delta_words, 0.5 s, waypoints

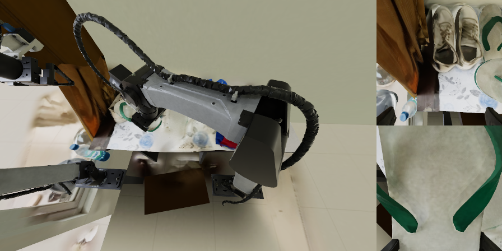R -172 378 242, -30 93 21, 54 -2 84, 77. L -458 230 304, 1 87 49, 100 0 -2, 93. Camera 553, -2 87 49, 100 3 0

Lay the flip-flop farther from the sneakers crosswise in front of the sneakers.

R left 90 down 81 near 6 ccw 31 tipleft 2 close 41
